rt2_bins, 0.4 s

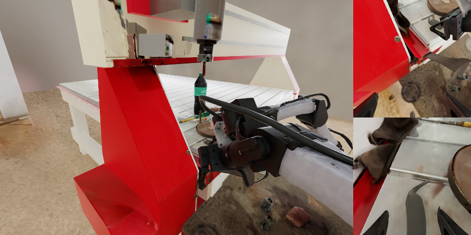R 409 42 222, 81 17 -56, 19 -98 -1, 63. L 269 263 313, 62 -44 -65, -58 -82 0, 89. Camera 74 638 605, 64 -68 -37, -73 -69 0

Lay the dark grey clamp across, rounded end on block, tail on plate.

0 128 128 128 129 128 128 94 128 128 128 128 128 128 8
